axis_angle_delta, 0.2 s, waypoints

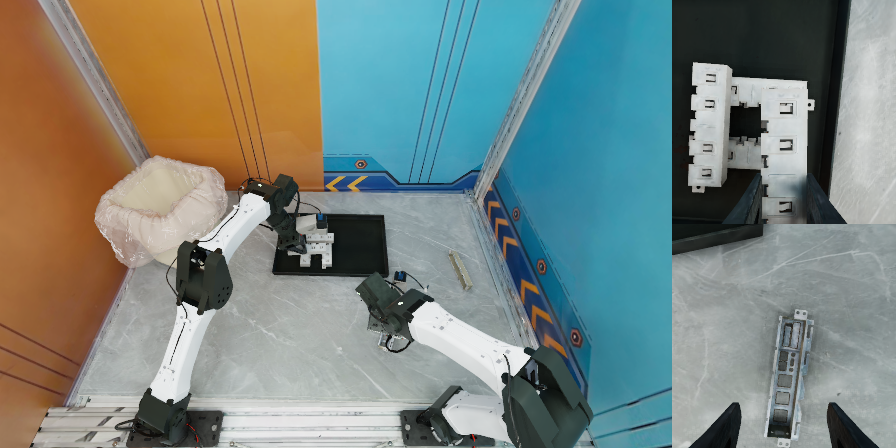R 224 -196 75, 39 -10 -92, -24 -97 1, 62. L 452 40 80, -1 -40 -92, -100 -6 4, 31. Camera -122 -57 871, 64 0 -77, 0 -100 0

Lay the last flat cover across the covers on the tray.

right position: -0.2 -0.9 0.2; rotation: -0.10 0.00 -0.99 8.1; gripper: 6.3
left position: 0.3 -0.6 0.4; rotation: -0.20 -0.53 -0.82 2.4; gripper: 2.4
